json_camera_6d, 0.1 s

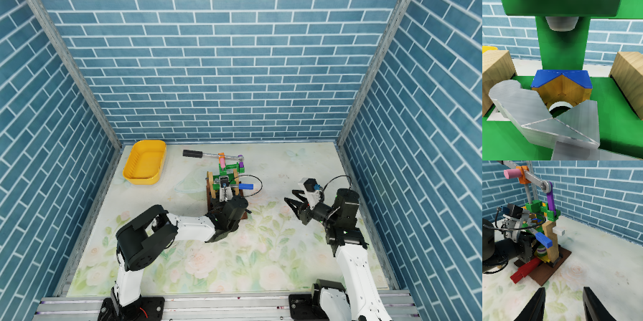R 168 121 793, -69 -34 64, 70 -54 47, 39. L -65 110 942, -15 -58 80, 99 -14 9, 26. Camera 914, 0 -64 -77
{"right": {"position": [0.168, 0.121, 0.793], "rotation": [-0.183, -0.768, -0.614, 0.698, -0.541, 0.469], "gripper": 0.039}, "left": {"position": [-0.065, 0.110, 0.942], "rotation": [-0.057, -0.802, -0.595, 0.987, -0.136, 0.088], "gripper": 0.026}}

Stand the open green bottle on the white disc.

{"right": {"position": [0.168, 0.121, 0.793], "rotation": [-0.183, -0.768, -0.613, 0.699, -0.540, 0.469], "gripper": 0.039}, "left": {"position": [-0.066, 0.110, 0.942], "rotation": [-0.057, -0.802, -0.595, 0.987, -0.136, 0.088], "gripper": 0.051}}
